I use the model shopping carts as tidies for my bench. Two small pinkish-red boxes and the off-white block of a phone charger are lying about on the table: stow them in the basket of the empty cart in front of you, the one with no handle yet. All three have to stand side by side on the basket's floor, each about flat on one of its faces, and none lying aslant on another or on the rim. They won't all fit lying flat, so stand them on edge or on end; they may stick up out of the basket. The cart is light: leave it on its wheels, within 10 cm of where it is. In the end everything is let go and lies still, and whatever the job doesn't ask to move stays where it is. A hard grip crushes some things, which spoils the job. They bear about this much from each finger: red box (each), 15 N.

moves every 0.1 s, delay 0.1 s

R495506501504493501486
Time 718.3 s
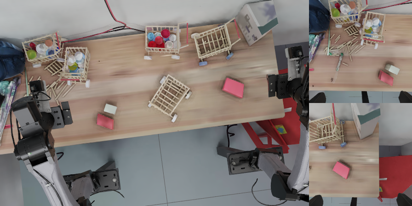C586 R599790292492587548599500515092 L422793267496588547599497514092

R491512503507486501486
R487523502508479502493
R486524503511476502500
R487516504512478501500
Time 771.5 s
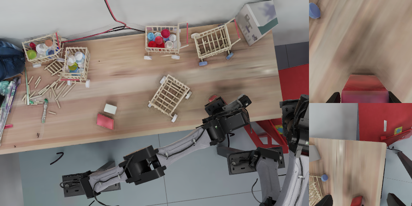C586 R612815264518591536518533407068 L563854274523585547559527424054

L501499500500500500495
L501499500500500500495
hold
hold
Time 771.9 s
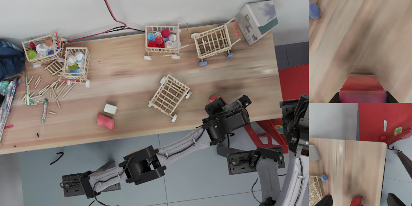C586 R612815264518591536518533407068 L563854274523585547559527424050

L496489500499499500508
L493478499
L485462500497498500500
L477446502496496499500
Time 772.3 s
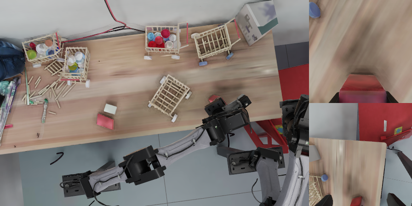C586 R612815264518591536518533407068 L562853273522586546558526423050

L470434507495494498500
L464431511495492497500
L460437513495492496500
L459446512494492496500
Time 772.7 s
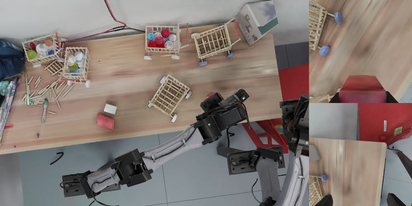C586 R612815264518591536518533407068 L555831278526585546565520427050

L456464511493492497500
L455477512492491497500
L459489509492492498500
L456501508491492499500
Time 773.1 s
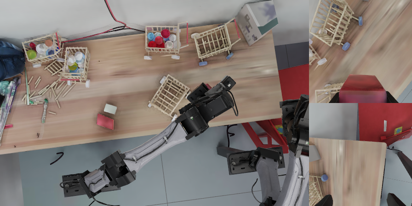C586 R612815264518591536518533407068 L543819284528584546573513433050

L459509506491493500500
L462510505491494500500
L470506505493495499500
L477504504495496499500
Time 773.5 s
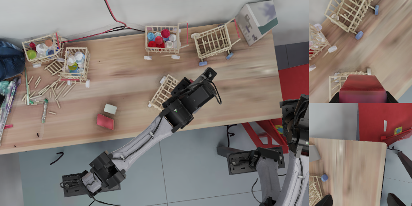C586 R612815264518591536518533407068 L531821287524588542578508438050

L481505503496497500500
L485506503496497500500
L486506503496497501500
L487505503497498501500
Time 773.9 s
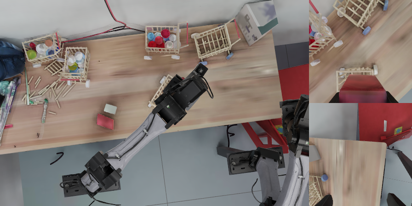C586 R612815264518591536518533407068 L527822288523588540580507440050

L487505501497498501500
L487506501497498501500
L487505501497498501500
L489503501497498501500
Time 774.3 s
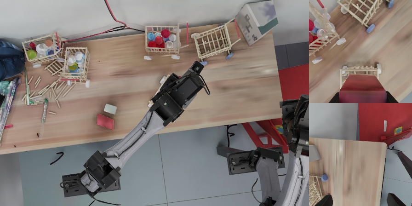C586 R612815264518591536518533407068 L524823289522589539581506442050

L491502500
L493502499
L494502498
L494502498
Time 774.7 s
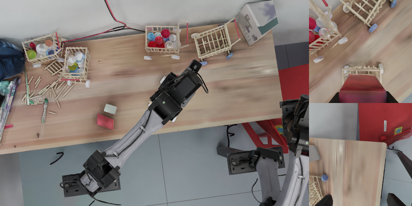C586 R612815264518591536518533407068 L523823290522589539581506442050

L494502498
L494502498
L495502498
L495502497
L497502496
L498501497
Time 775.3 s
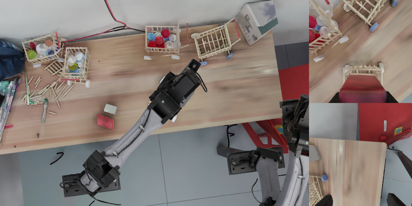C586 R612815264518591536518533407068 L522824290521590538582505442050

L498501498
hold
hold
hold
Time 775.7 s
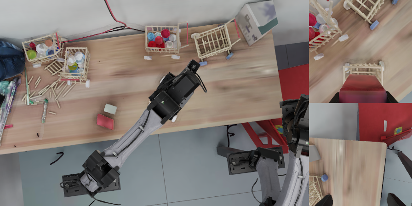C586 R612815264518591536518533407068 L522824289521590538582505442050

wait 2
L501502501501500499500
L502503502502499499500
L503508503502499498500
L506509506504499497500
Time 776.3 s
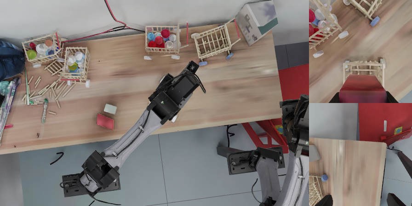C586 R612815264518591536518533407068 L520826288519591536582506442050

L508513508504499496500
L509514509505500495500
L510515510505500495500
L510514510505500495500
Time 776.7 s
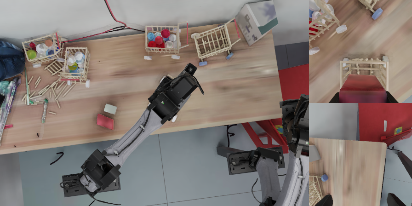C586 R612815264518591536518533407068 L519834287517592535582506443050

L511506512505500495500
L511504512505500495500
L510504512505500495500
L508507510504500496500
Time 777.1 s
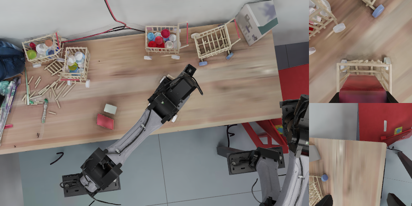C586 R612815264518591536518533407068 L520837287518592536582506443050

L508507511504500497500
L510505512504500497500
L510505513504500497500
L509508511503500498500
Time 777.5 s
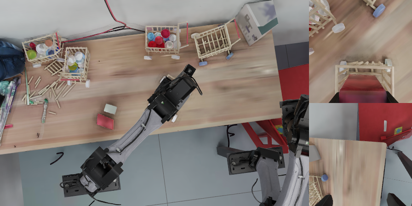C586 R612815264518591536518533407068 L520838288519591536582506443050

L507511510
L507512509
L507511509
L507508509
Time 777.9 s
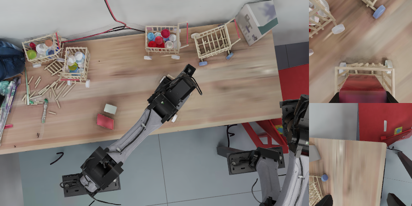C586 R612815264518591536518533407068 L520839288519591537582506443050

L507508509
L507508509
L507508509
L506509507
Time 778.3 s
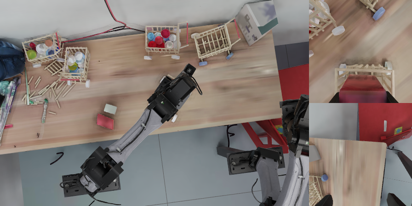C586 R612815264518591536518533407068 L521839289521590538582505443050

L504509505
L502508503
L501505501
hold
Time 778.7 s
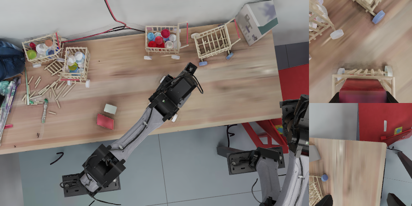C586 R612815264518591536518533407068 L522841290521590538582505443050

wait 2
L500501500
L500502501
L500504500
L499505500
L499503500
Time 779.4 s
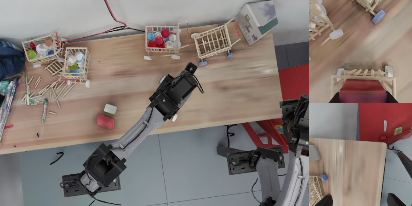C586 R612815264518591536518533407068 L522842290521590538582505443050

L499502500
hold
hold
L499500500499500501514
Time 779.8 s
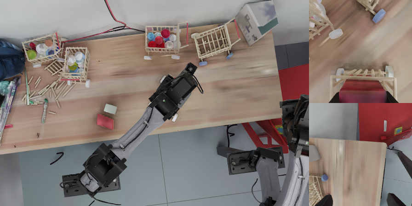C586 R612815264518591536518533407068 L522843290521590538582505443050

L499500500499500501511
L499500500499500501505
hold
L499498499
